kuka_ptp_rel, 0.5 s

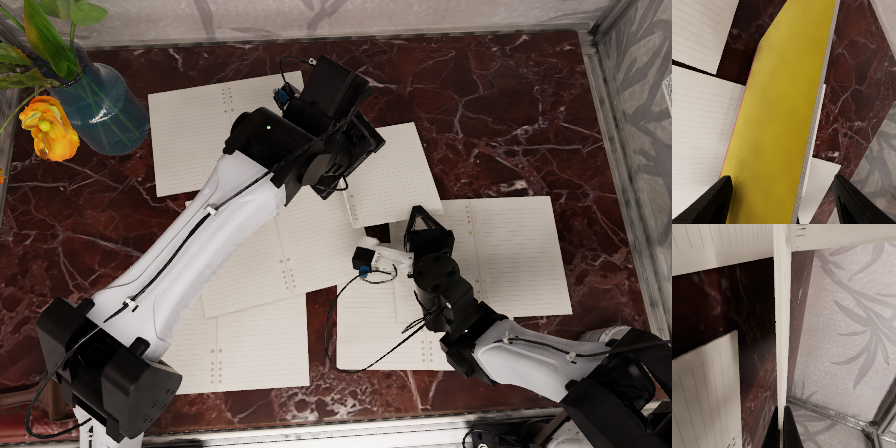R joints 36 100 25 49 32 -81, 360 -150 70, 93 3 -36, 36 9 93, 3. L joints -37 128 120 -52 5 -73, 431 -44 153, 34 -39 -86, 48 -72 51, 73. Camera 154 8 758, 27 -3 -96, -6 -100 2

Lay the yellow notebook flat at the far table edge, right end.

R: PTP_REL {A1 -2.98, A2 -5.90, A3 0.59, A4 -6.52, A5 -3.44, A6 -2.07}
R: GRIP(0.0)
L: PTP_REL {A1 4.77, A2 -2.53, A3 0.87, A4 -1.96, A5 3.59, A6 5.93}
L: GRIP(70.5)
